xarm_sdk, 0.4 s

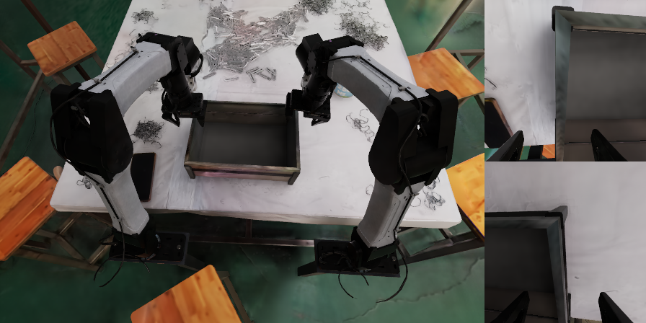R 357 -133 128, 4 12 -99, -7 -99 -12, 72. L 337 191 129, -5 -2 -100, -1 -100 2, 70. Camera -83 -5 728, 45 5 -89, 6 -100 -3
right.set_servo_cartesian([357.0, -132.6, 128.3, -173.0, -1.7, -4.2])
right.set_gripper_position(647)
left.set_servo_cartesian([337.2, 191.1, 129.4, 178.7, 3.1, -0.6])
left.set_gripper_position(632)

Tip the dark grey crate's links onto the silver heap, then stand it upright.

right.set_servo_cartesian([302.8, -173.1, 225.2, -173.8, -9.8, -1.2])
right.set_gripper_position(850)
left.set_servo_cartesian([305.3, 226.3, 224.0, 177.7, -9.6, 0.6])
left.set_gripper_position(850)
